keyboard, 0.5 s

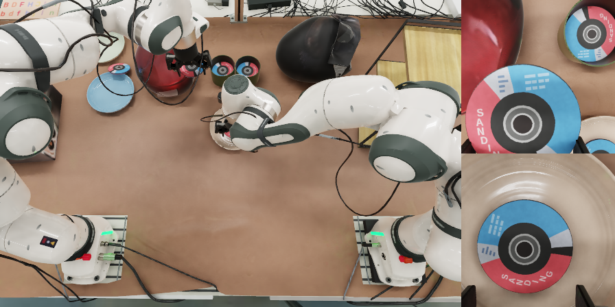R 1 1004 422, 0 100 0, 100 0 4, 89. L -151 840 589, 2 100 0, 100 -2 4, 87. Camera 1038, -2 95 32, 100 2 0

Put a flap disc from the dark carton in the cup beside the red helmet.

L> d54 f41 w13 e1 x16
